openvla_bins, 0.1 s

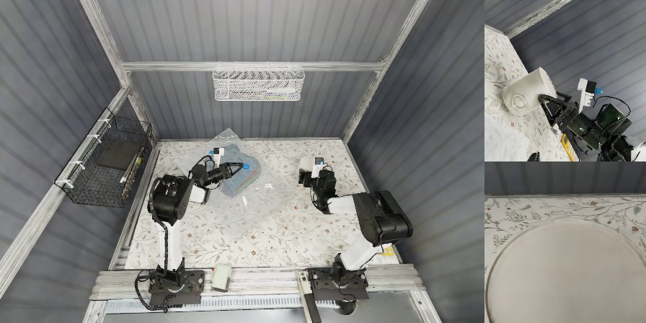R 330 45 962, 0 -51 86, 100 0 -1, 89. L -10 20 883, 92 -36 15, 9 -15 -98, 36. Camera 885, 0 -63 -78

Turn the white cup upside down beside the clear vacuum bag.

128 128 128 128 128 128 255 128 128 128 128 128 128 97
